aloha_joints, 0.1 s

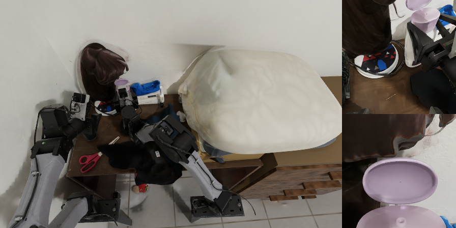R joints 48 136 83 62 33 -5, 483 145 174, 96 24 11, 24 -97 0, 61. L joints 7 55 45 -24 19 12, 319 241 228, 82 -21 -54, -25 -97 -1, 56. Camera -95 -48 849, 55 -3 -83, -4 -100 1
[0.127, 0.960, 0.794, -0.420, 0.333, 0.214, 0.61, 0.834, 2.381, 1.445, 1.086, 0.576, -0.081, 0.66]

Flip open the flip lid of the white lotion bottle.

[0.127, 0.960, 0.794, -0.420, 0.332, 0.214, 0.61, 0.834, 2.401, 1.438, 1.085, 0.575, -0.082, 0.22]
